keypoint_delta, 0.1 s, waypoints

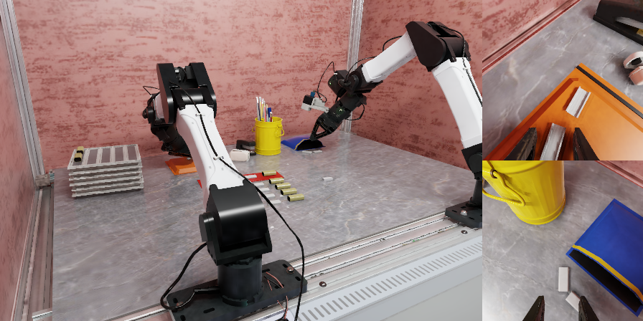R 248 297 1126, -58 77 25, 41 1 91, 34. L -155 331 1033, 32 64 70, 91 0 -41, 37. Camera 360, 0 32 95, 100 0 0

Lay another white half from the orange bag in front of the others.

R499498499500501498504499506 L501500499503501500494500503
